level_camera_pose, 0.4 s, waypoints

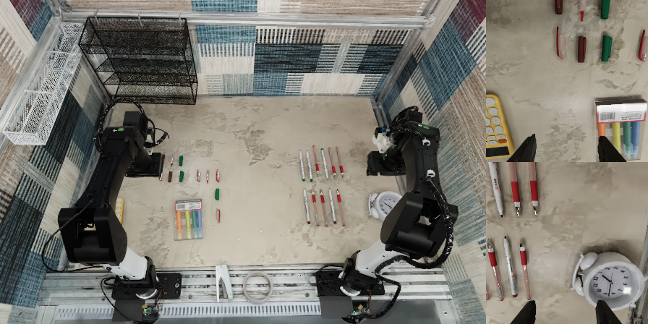R 429 823 450, 0 99 13, 100 0 1, 49. L -281 826 444, 0 99 14, 100 0 1, 50. Camera 980, 1 86 51, 100 -1 0
R607706362500599513600500501049 L430706361500599514600500501050

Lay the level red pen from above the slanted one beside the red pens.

R607707363499599512600501501050 L430706360501599512600499501050
